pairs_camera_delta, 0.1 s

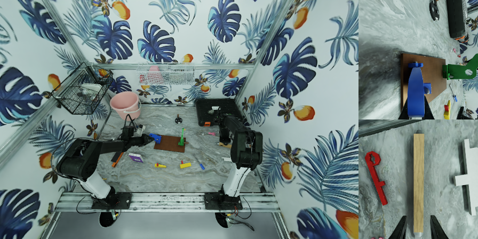R 329 158 834, 33 66 67, -26 75 -61, 32. L -196 144 852, 73 3 68, 62 -43 -65, 13. Camera 808, 0 -63 -78

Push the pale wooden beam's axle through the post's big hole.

R: position x=+2 y=+14 z=+16 rotation rx=+0.3 ry=-0.3 rz=+0.1 grip=-1 | L: position x=+0 y=+0 z=+0 grip=-13
